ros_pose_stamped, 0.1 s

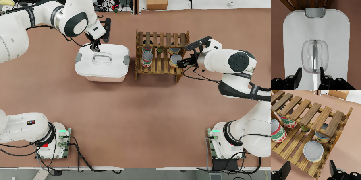R 372 -253 283, 51 25 -82, 45 -89 0, 82. L 456 225 280, 0 0 -100, -100 7 0, 42. Camera -78 6 1063, 33 1 -94, 0 -100 -1
right_pose: {position: {x: 0.3725, y: -0.2534, z: 0.2835}, orientation: {x: -0.929, y: -0.220, z: -0.291, w: 0.067}}
right_gripper: {position: 0.0822}
left_pose: {position: {x: 0.4560, y: 0.2246, z: 0.2798}, orientation: {x: -0.682, y: 0.731, z: -0.001, w: 0.002}}
left_gripper: {position: 0.0421}

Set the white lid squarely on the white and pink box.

right_pose: {position: {x: 0.3728, y: -0.2534, z: 0.2847}, orientation: {x: -0.929, y: -0.219, z: -0.292, w: 0.067}}
right_gripper: {position: 0.0821}
left_pose: {position: {x: 0.4560, y: 0.2246, z: 0.2798}, orientation: {x: -0.682, y: 0.731, z: 0.000, w: 0.002}}
left_gripper: {position: 0.0419}
